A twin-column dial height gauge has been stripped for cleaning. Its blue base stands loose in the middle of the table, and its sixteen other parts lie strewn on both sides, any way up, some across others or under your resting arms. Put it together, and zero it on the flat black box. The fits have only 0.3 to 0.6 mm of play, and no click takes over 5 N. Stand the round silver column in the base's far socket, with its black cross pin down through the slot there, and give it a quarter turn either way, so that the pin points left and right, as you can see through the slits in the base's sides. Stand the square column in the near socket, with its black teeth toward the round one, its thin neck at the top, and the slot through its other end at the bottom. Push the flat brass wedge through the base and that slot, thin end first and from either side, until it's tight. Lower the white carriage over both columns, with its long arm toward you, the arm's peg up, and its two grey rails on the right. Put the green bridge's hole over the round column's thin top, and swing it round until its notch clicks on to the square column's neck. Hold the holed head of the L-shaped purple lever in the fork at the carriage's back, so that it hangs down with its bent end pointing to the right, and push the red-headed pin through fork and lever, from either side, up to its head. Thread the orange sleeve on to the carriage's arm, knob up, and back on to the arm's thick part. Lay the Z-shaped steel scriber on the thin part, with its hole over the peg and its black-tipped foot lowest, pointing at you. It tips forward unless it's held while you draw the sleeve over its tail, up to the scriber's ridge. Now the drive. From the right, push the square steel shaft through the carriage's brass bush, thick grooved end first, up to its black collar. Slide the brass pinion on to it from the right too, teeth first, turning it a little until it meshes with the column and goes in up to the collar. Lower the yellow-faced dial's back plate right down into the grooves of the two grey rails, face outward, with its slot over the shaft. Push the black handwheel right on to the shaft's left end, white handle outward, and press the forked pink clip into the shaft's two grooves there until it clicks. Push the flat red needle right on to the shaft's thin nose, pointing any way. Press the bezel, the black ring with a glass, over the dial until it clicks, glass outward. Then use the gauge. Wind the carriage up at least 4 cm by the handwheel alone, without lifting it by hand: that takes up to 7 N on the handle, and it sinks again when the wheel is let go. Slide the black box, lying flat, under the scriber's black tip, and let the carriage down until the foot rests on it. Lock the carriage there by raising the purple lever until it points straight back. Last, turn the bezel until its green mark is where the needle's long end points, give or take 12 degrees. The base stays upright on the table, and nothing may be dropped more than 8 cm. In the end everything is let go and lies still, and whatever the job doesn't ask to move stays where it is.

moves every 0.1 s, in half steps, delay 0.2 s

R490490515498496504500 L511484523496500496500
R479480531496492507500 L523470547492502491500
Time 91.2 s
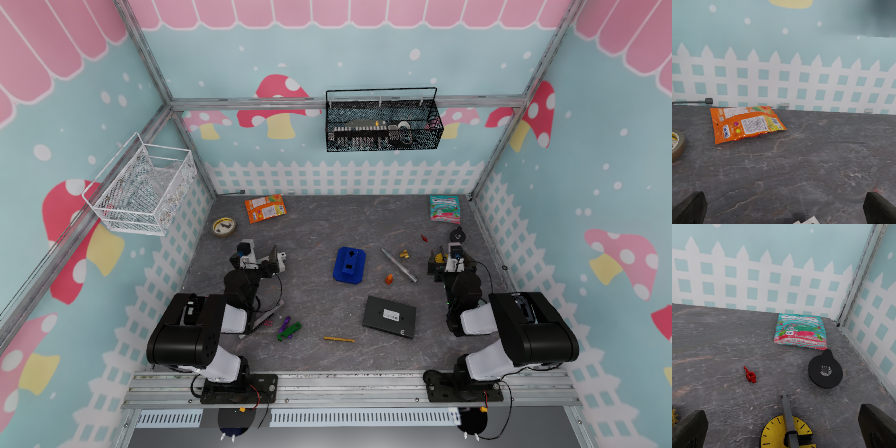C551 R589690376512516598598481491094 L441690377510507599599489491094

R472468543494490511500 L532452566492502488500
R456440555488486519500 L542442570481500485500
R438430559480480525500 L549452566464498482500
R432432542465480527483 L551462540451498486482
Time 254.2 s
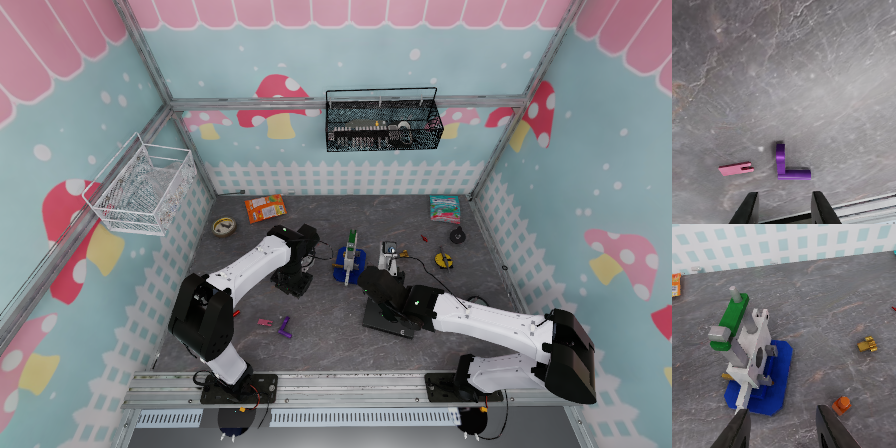C551 R527672354492551586599510504042 L468704335495599487592499460032

L486526480497498500500
L488520481
L486522477494498500500
L485518476494498500500
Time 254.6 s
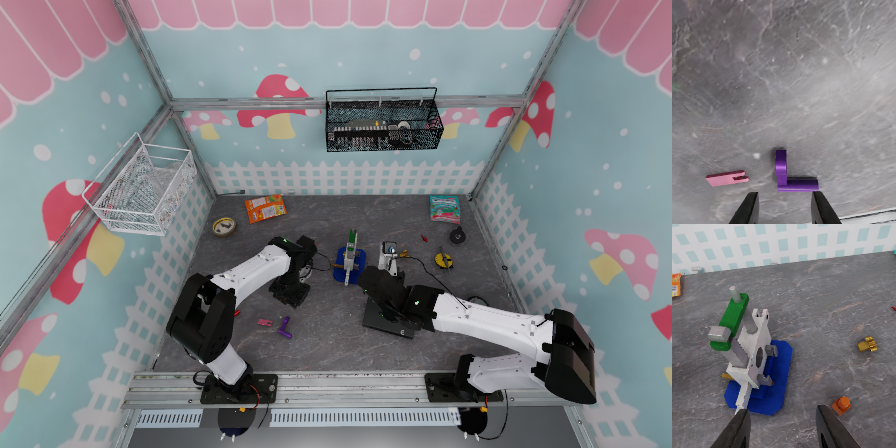C551 R527672354492551586599510504042 L466710332494599485592499460032

L488512481
L488510481496498501500
L489508483
L489508483496498501500
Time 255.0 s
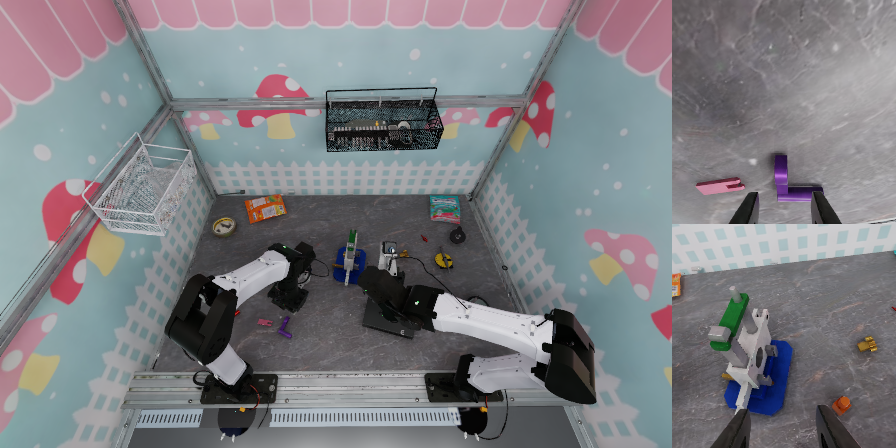C551 R527672354492551586599510504042 L465714330494598483592499460032

L488508481494498503500
L489506483494498503500
L491500484
L490498487
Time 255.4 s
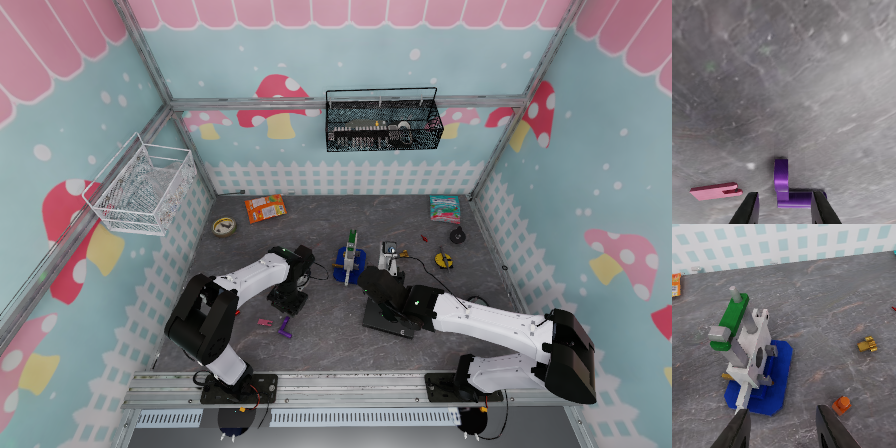C551 R527672354492551586599510504042 L464716328493598482592499460032

L490496487
L492496488
L490496487
L490496487
L492496488
L495496491
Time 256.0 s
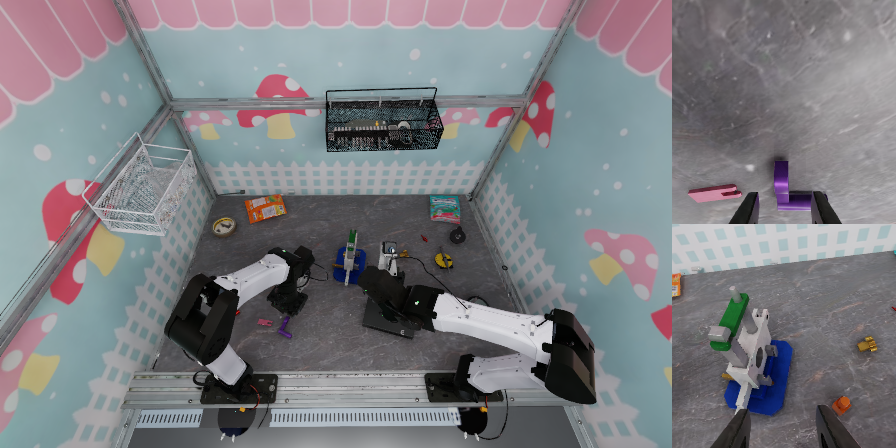C551 R527672354492551586599510504042 L463716328493598482592499460032

L497496494
hold
hold
hold
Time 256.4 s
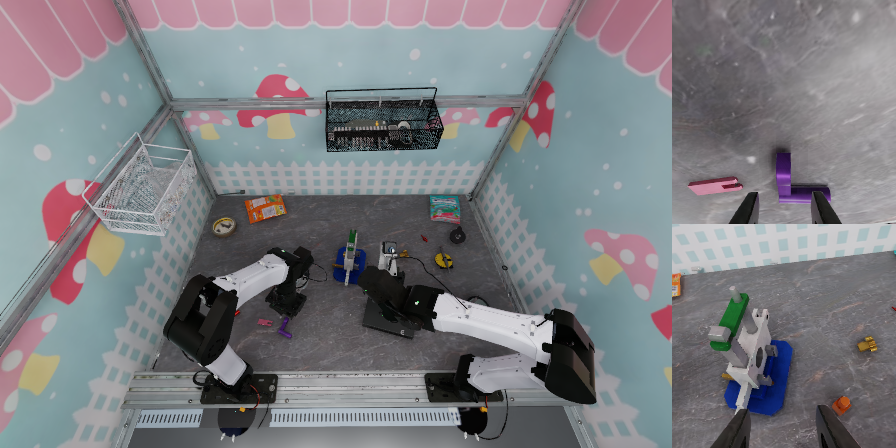C551 R527672354492551586599510504042 L463716327492598480592499460032

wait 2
L500512500501498499500
L497522500
L496528498503498497500
L498526504504498496500
L504524507506498495500
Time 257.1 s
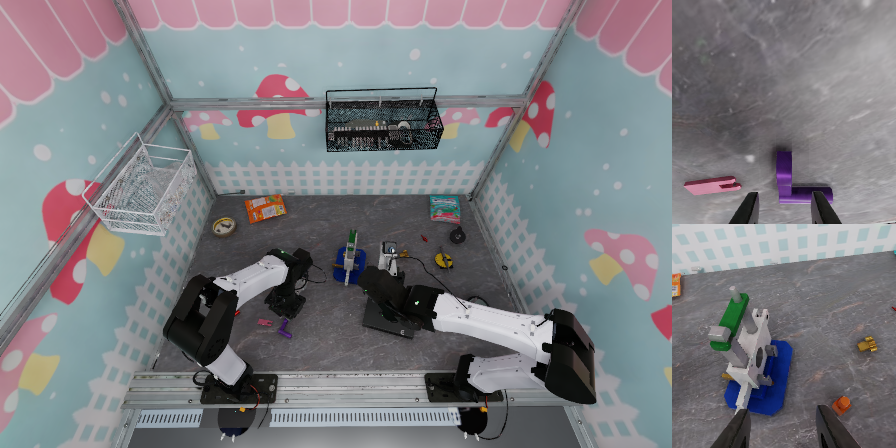C551 R527672354492551586599510504042 L461718325492597479592499461032

L505522509507500496500
L505522509506500497500
L505522509
L505520509
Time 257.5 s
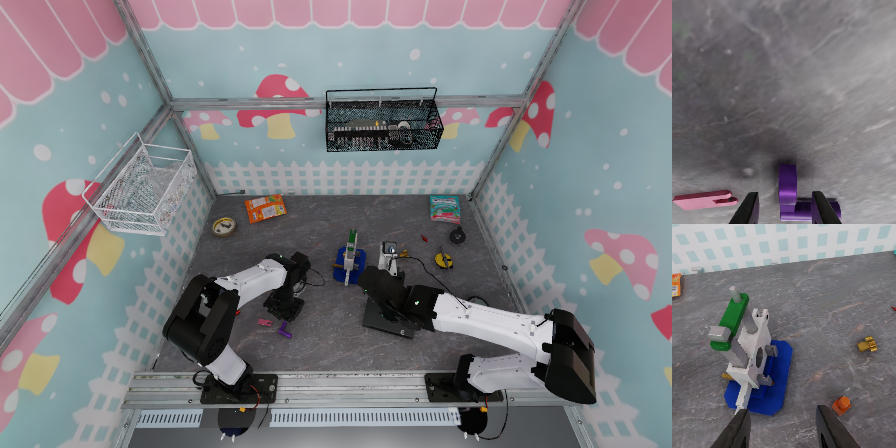C551 R527672354492551586599510504042 L461721324493598480593498462032

L504516507
L504512504
L504510504
L503510503
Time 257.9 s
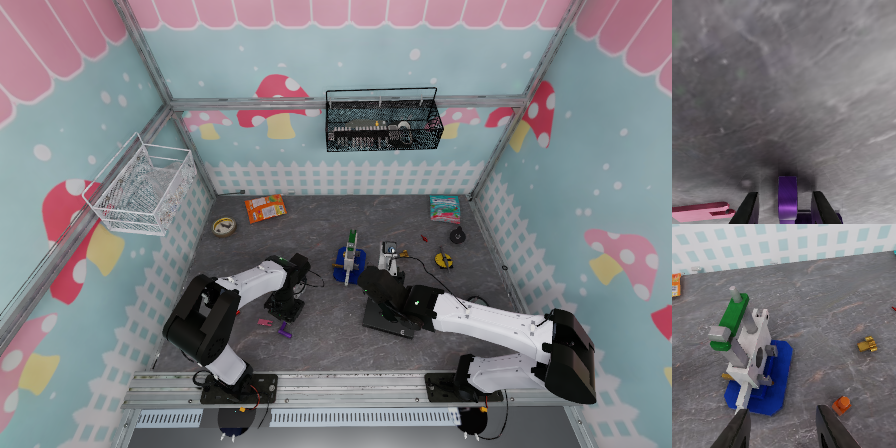C551 R527672354492551586599510504042 L461722325494598481593498462032

L503510503
L503508503
L501508501
L500506500
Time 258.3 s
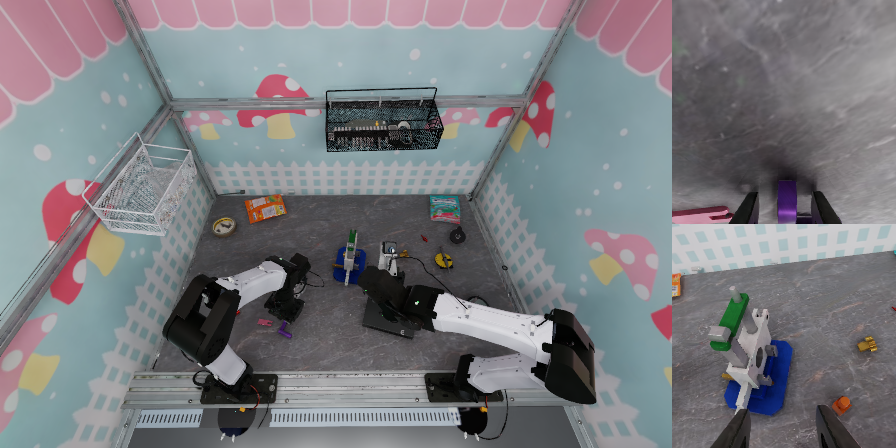C551 R527672354492551586599510504042 L462723326495598482593498462032

hold
hold
L500500500500500500468
L499500499500500500468
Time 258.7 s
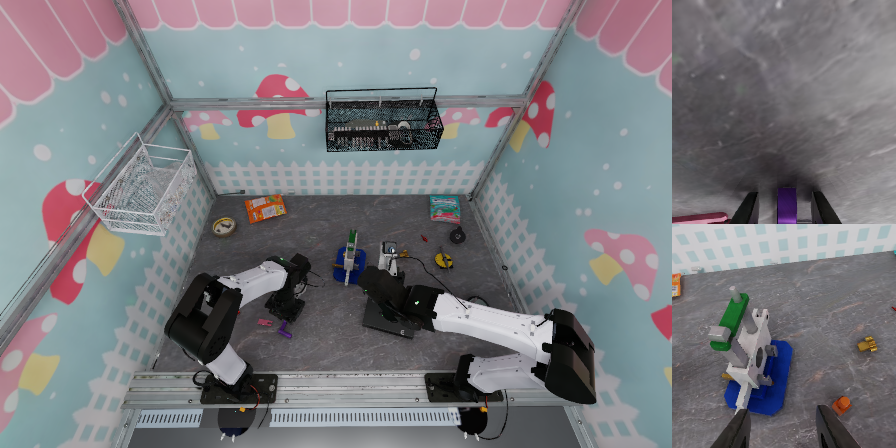C551 R527672354492551586599510504042 L462723326495598482593498462032

L499500499500500500487
L499500499500500500492
L499500499500500500492
L499500499500500500492
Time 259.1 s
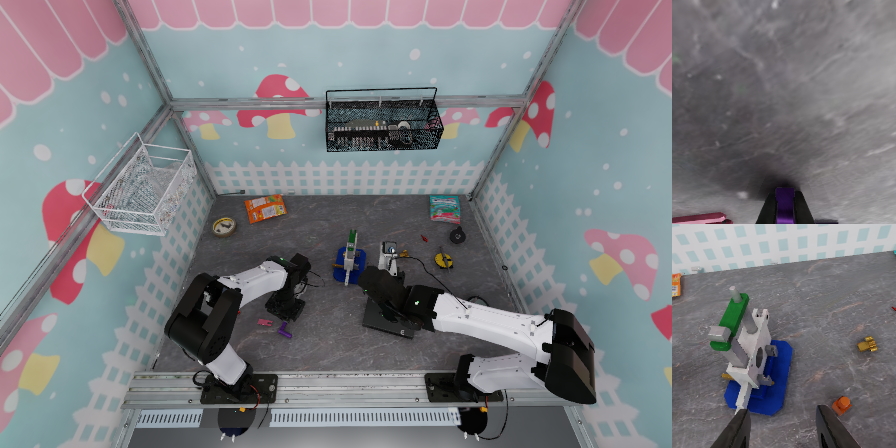C551 R527672354492551586599510504042 L462723326495598481593497462009

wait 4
R483508505490488498500 L499476499
R466516510479476495500 L499454499
R447520508472464494500 L498428516510498502492
R439524505468456492500 L503408538521496502492
R437526494466450493500 L508404561533492499492
R437528491466446493500 L508412570538488500492
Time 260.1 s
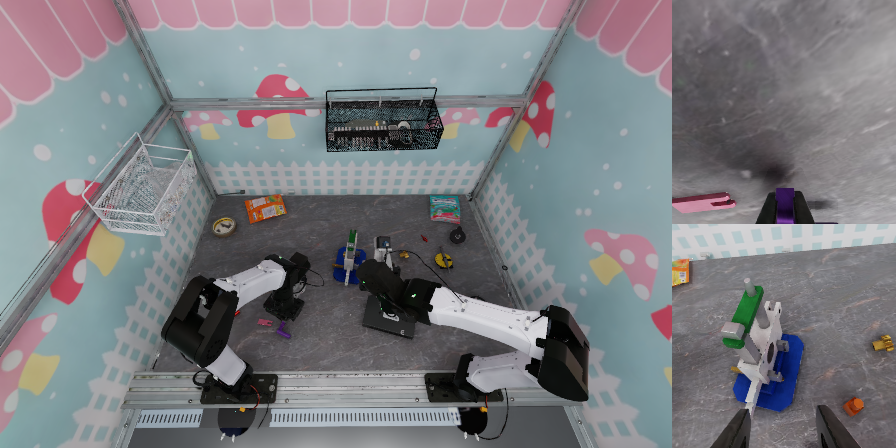C551 R522674356483559579599510514042 L462717327495599484593498462009

R452522487473458495500 L504436551528490501492
R454518486475458496500 L510436554530488497492
R452516482475456499500 L518430560534488492492
R459512486477462499500 L518432557533488491492
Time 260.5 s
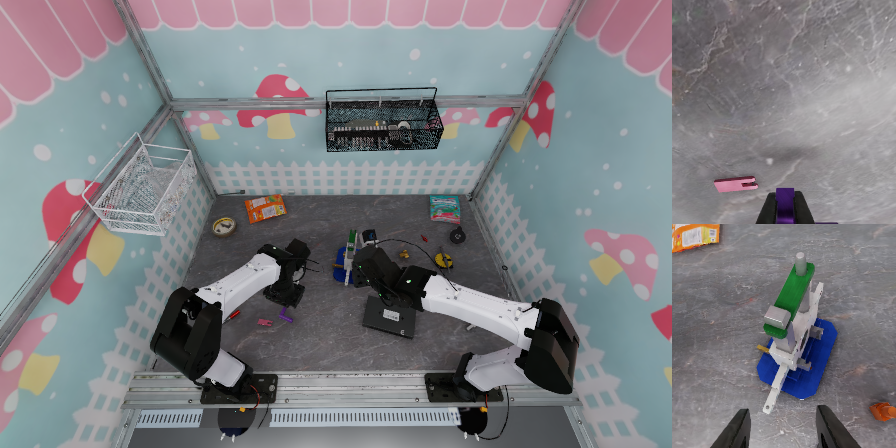C551 R514677356470569566594512531042 L463709334496600497594503466009

R458508485479460501500 L527422563537488487492
R458506482479458504500 L534418567539488483492
R462504483480462505500 L534422565536488483492
R459502483479458506494 L536420562537490481492
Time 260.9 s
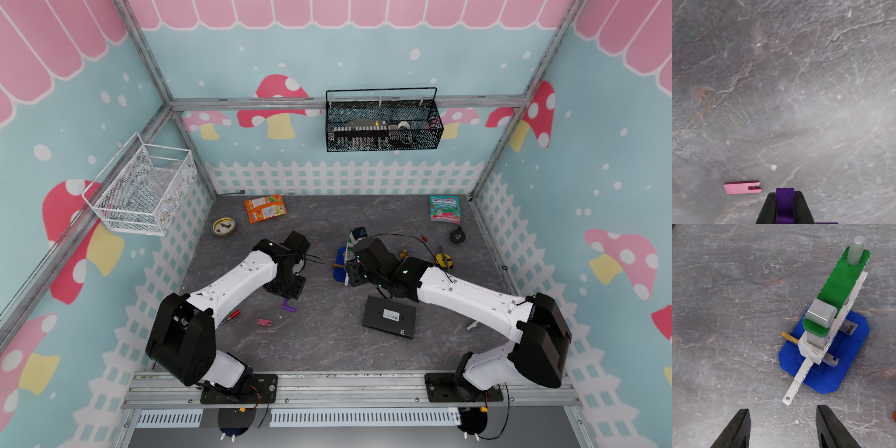C551 R509678356461574555589516543042 L465702340499600507596503471009

R455500479476452509494 L537420559536490480492
R452494479474450513495 L538416558535490478492
R455490476474448516500 L541414558533492477492
R458486473475448518500 L544412555533492477492
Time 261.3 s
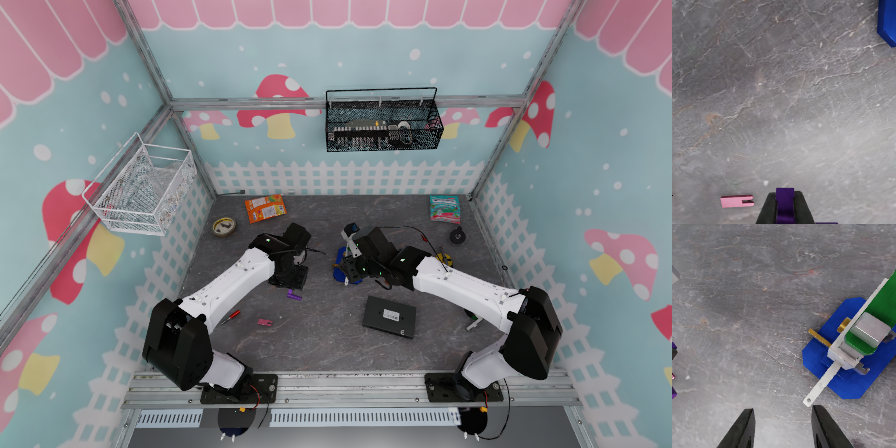C551 R503678356448576538579525557036 L470695347506598521597499476009

R461482471475450521500 L544412549532494475492
R464476471475452523500 L545410548532494473492
R470472471477452525500 L545408545532496470492
R472468474477454528500 L548404545532496470492
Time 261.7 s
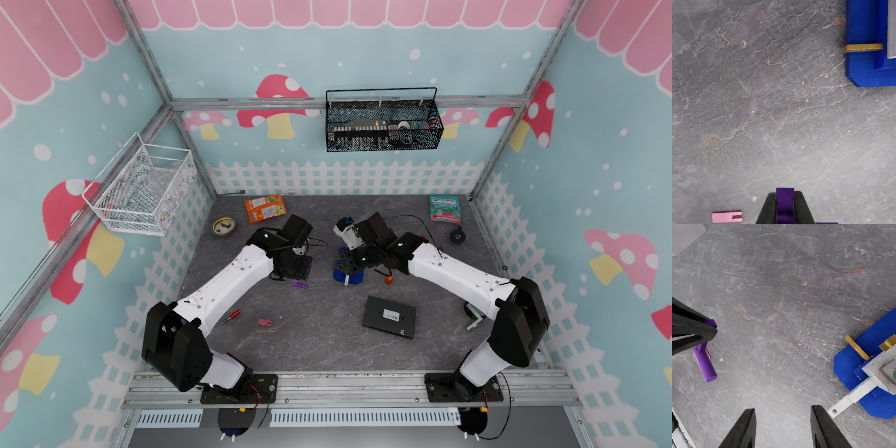C551 R498675355437575522566536566035 L474688352512595529597495478009

R477464475477456530500 L550402544532498470492
R481456477472456535500 L551398542531498468492
R486450480471456539500 L550398541531498468492
R489460477477466530500 L539414532526498472492
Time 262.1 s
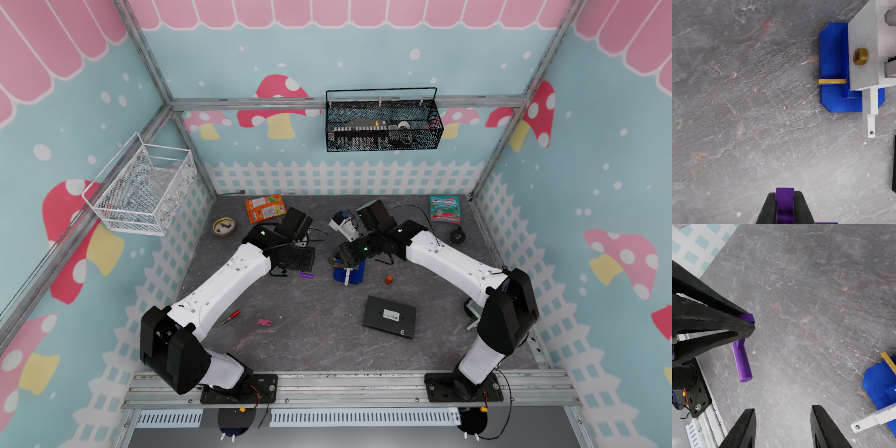C551 R495670356425566501546551572035 L479680356521590538597486479009

R494474473484474521500 L529430525522498479492
R494486467488482511500 L521442519519500485492
R494490473491486508500 L519446518517500486492
R495492480493488507500 L518446519517500486492
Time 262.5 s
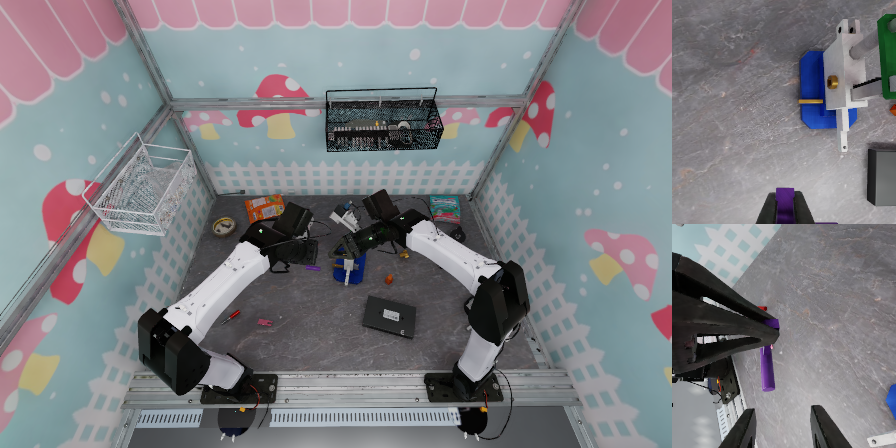C551 R495665356419558490534561572035 L482676358526587542596481480009

R495494483494490505500 L518446519517500486492
R496496487496492504500 L515452516514500489492
R497498491497496503500 L510468510510500493492
R499500496 L504488504
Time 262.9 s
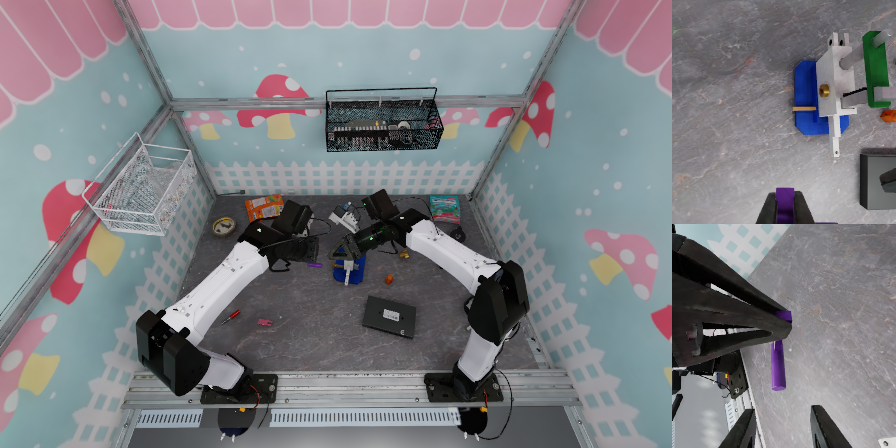C551 R495664354418555485530563572035 L484670360529584547595478479009

hold
L499506499
L499506499
L499506499
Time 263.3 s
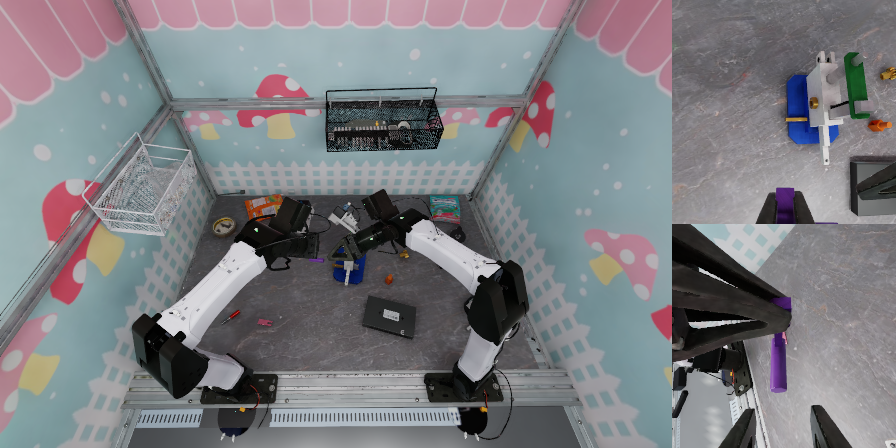C551 R495664354418554484528564572035 L485668361531582549595477479009

L499506499
L499506499
L499506499
L499506499
L499504499
L499504499
R489506497499500501500 L499504499
R479510492 L499506499
R472512491496498501500 L499504499
R472516491494500500500 L499504499
R483514497 L499504499
R487510501 L499504499
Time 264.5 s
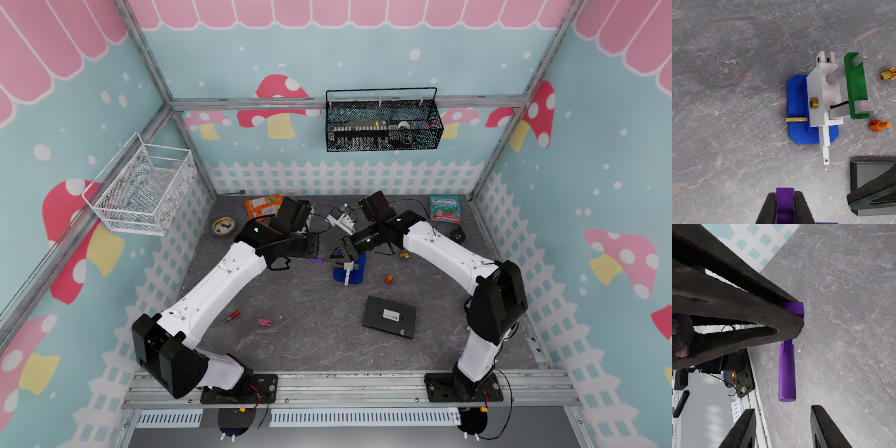C551 R491665352418554482526565572035 L485668361531582549595477479010

R487510501 L499504499
R484514501 L500504500
R483518500 L499504499
R484518501 L499504499
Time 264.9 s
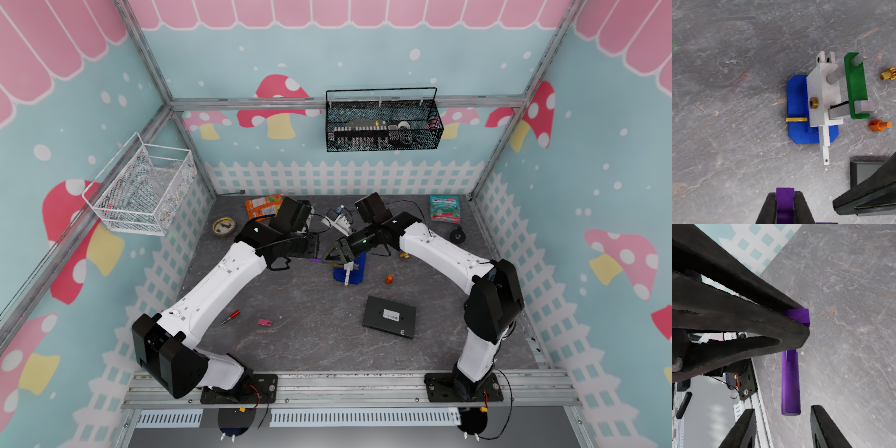C551 R489665352417553482526565571035 L485668361531582549595477479010

R491516503 L500504500
R496512504
R498510504
R498510504
